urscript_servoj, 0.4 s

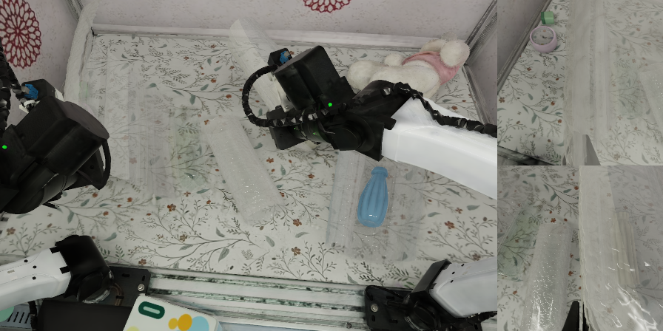R joints 49 83 67 -34 13 15, 282 -27 204, 59 33 -74, 50 -87 1, 4. L joints -46 39 57 -84 -36 -57, 151 290 242, 67 17 -73, 30 -95 5, 5. Camera -121 3 692, 52 4 -85, 8 -100 0
servoj([0.8547, 1.4510, 1.1658, -0.5900, 0.2275, 0.2661]) # right
rq_move(245) # right
servoj([-0.8087, 0.6822, 0.9942, -1.4615, -0.6327, -0.9961]) # left
rq_move(242) # left

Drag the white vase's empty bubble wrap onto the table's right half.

servoj([0.8592, 1.3606, 1.2208, -0.7255, 0.2332, 0.2680]) # right
rq_move(255) # right
rq_move(255) # left
